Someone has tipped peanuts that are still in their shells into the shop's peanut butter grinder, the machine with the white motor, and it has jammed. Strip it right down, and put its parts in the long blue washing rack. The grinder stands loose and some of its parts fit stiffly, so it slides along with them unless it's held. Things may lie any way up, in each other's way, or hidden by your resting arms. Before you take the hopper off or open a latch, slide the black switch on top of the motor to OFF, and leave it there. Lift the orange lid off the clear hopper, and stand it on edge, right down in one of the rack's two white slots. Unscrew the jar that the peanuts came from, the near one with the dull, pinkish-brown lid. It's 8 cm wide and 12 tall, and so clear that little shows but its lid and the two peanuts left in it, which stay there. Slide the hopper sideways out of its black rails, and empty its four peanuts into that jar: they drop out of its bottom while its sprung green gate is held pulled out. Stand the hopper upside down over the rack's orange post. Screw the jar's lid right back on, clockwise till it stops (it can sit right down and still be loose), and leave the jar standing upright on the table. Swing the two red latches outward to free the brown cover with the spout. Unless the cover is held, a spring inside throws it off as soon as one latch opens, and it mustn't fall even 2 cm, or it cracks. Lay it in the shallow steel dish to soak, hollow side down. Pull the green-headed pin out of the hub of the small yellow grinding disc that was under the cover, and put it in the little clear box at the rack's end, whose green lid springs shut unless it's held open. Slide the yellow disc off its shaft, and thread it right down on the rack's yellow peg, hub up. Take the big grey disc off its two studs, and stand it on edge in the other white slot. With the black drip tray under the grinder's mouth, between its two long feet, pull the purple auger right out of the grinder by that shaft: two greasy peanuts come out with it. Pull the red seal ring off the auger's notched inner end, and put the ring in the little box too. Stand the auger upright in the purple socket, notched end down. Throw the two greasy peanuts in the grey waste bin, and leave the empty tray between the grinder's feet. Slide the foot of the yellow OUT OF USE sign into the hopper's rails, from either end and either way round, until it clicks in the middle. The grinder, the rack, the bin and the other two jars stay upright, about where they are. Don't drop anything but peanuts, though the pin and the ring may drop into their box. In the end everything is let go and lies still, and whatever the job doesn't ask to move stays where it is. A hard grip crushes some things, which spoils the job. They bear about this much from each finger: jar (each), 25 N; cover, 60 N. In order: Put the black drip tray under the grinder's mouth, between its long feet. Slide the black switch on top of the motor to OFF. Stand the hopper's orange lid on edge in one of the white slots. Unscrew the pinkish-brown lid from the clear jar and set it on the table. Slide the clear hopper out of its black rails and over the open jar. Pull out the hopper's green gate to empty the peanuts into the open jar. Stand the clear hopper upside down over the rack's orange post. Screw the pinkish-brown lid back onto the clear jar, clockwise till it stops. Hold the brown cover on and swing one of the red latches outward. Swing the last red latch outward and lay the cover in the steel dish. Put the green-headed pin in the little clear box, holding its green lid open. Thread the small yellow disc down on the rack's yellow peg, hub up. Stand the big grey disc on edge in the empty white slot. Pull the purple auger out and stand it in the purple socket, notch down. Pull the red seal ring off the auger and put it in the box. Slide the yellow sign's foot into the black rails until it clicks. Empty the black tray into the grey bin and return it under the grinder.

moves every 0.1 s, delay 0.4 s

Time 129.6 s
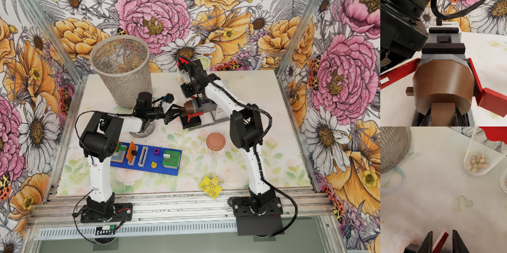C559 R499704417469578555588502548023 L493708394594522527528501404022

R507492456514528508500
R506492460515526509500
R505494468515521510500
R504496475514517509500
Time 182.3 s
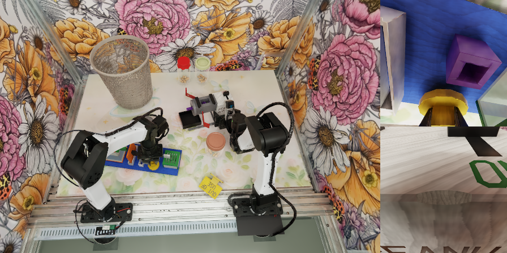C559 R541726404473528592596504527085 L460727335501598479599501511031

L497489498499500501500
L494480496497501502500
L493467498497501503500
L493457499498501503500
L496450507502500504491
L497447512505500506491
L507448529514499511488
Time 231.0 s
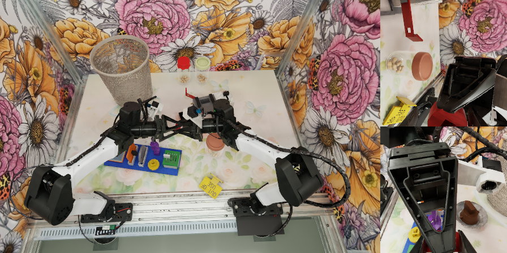C559 R488682353402521506507502600034 L490680353593531520532405498054

L501496502
L501496502
L501496502
L501497501
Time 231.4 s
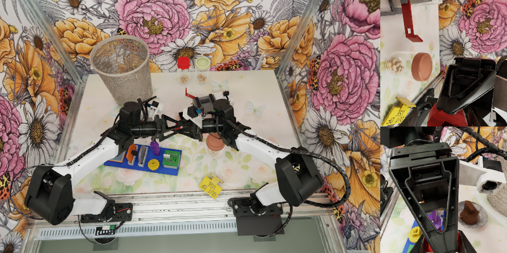C559 R488682353402521506507502600034 L490680354593531520532405499054

hold
hold
hold
L500499500500500500495
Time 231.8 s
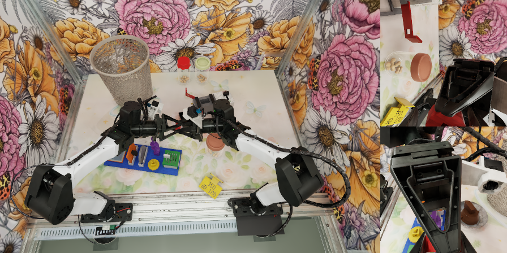C559 R488682353402521506507502600034 L490680354593531520531405499054

L500499500500500500495
L500500500500500500490
L500500500500500500490
L500501499500500500490
L500501499500500500490
L500501500500500500490
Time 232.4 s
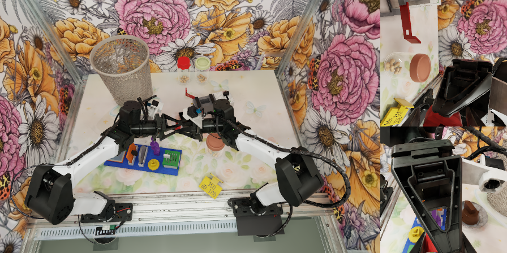C559 R488682353402521506507502600034 L490679354593530520531405499048

L499501500500500500490
L499500499500500500490
L499500499500500500495
L499500499500500500495
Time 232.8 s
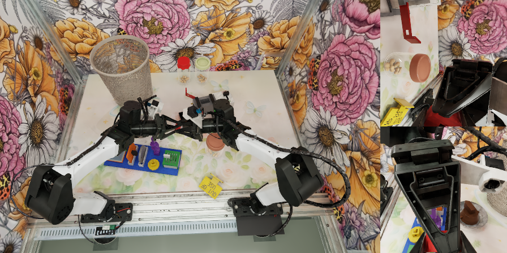C559 R488681353402521506507501600034 L490679354593530521531405499034

L500500499500500500495
L500500499500500500505
L499500500
L499500500
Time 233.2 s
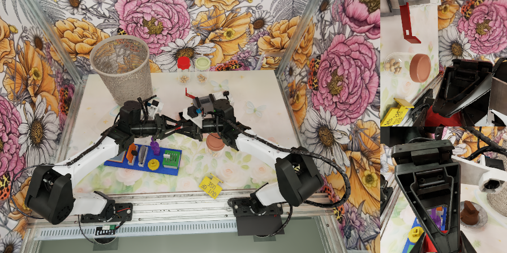C559 R488681353402521506507501600034 L490679354593530521531405499034

L500500499
L500500499
L499501500
L500501500
R500501500500500500517 L500501500
R500501500500500500517 L500500499
R500500500500500500516 L500501500
L499501500
L500501500
L500501499
R509504499
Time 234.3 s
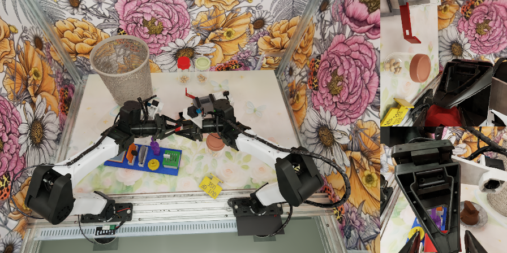C559 R488681353402521506507501600049 L490679354593530521531405499034

R518508499499500500500
R526516499493506497494 L497503500505501503500
R531518500488511495494 L494504501510502507500
R523519495480519493500 L490505503516504511500
R516522495472527490500 L487504504521504514500
R509525494468533489500 L485499506525506517500
R505525494467536489500 L483494508529507518500
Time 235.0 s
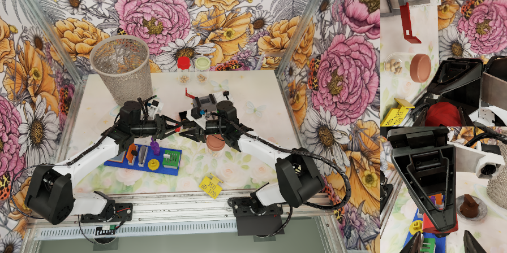C559 R493685353403523508509505599046 L490680354593531521532405497034

R506527495468539489500 L482492509529508519500
R507528497469542488500 L482494508528508519500
R508527497473545488500 L483496506524507517500
R508523497476546489500 L484496505521507516500
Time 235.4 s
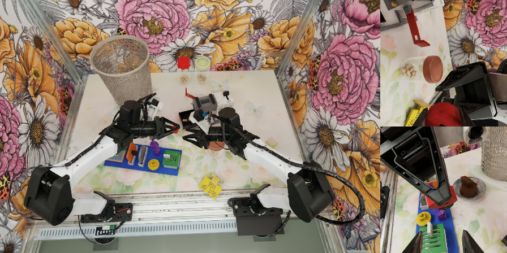C559 R496689348408534521530524593044 L487681355590538522543412479034

R507514499482549490500 L486494505517506513500
R506510502486550491500 L488492506515505511500
R505513501492551489500 L491493505512503509500
R506515500496551488500 L493494504508502507500
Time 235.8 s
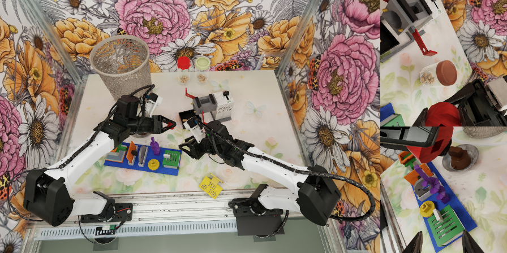C559 R493698341424555534560540569044 L484679357585546526553428455034

R504514500504549485500 L494495503505501504500
R503512501509547484500 L496494502503501502500
R500510503515540482500 L496494502
R498509504518534481500 L497494502
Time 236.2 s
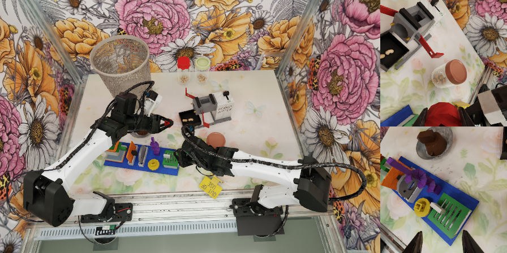C559 R489702334448570549585539536044 L481678358581550529557440443034

R498507507520527482500 L497494502
R496505509520521483500 L497494502
R498504512519516485500 L498495502
R498503514517511487500 L499498500
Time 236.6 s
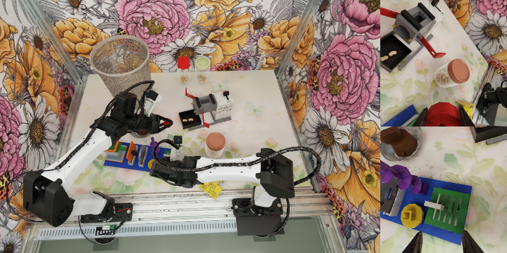C559 R481710330481574564598521505044 L481678358581551530558443441034

R501502516514508489500
R503501516511505491500
R505496513509503494500
R507493510508502495500
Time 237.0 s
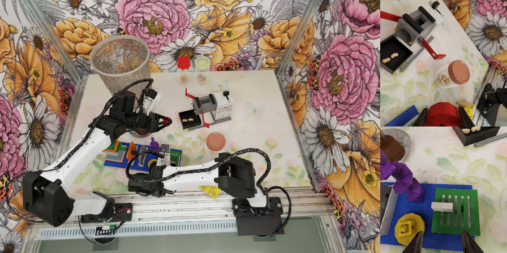C559 R474716331503566575599509489044 L480676359580551530558444441034

R507492509507502496500
R507492508506502496500
R507492508506502495500
R507492508506502495500
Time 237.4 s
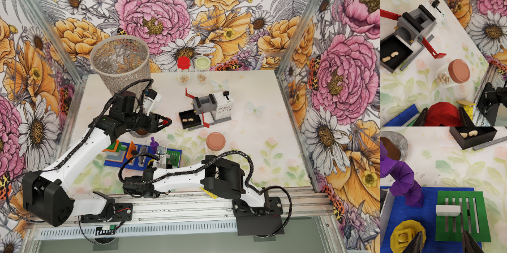C559 R473719332508562578599505486044 L480676359580552530558444441034

R506494507505501496500
R505497505504501497500
R503498503
R502500501
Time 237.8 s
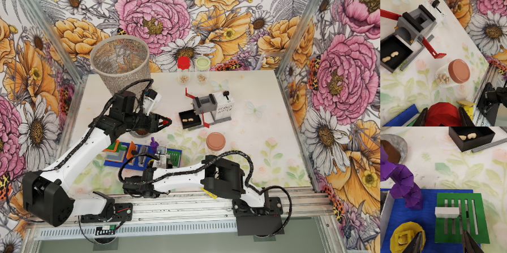C559 R473718333510560580599504485044 L480676359580552530558444441034

hold
hold
hold
R498504506
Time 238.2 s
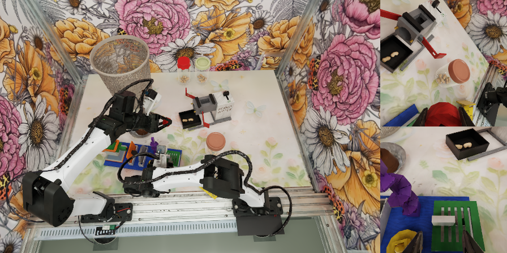C559 R474717335512556582599502484044 L480676359580552530558444441034

R496507512500499502500
R498511517
R500514518
R502513514500498499500
R502510510500499499500
R500506505
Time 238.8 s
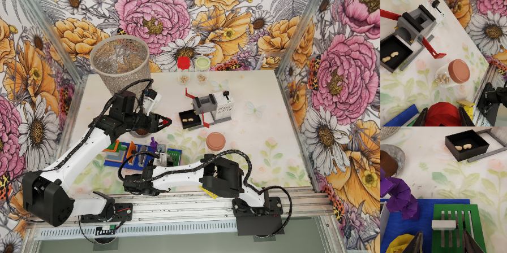C559 R474718338512556582599503483044 L480676359580552530558444441034

R500505502
R500505500
R501505500
R501504500
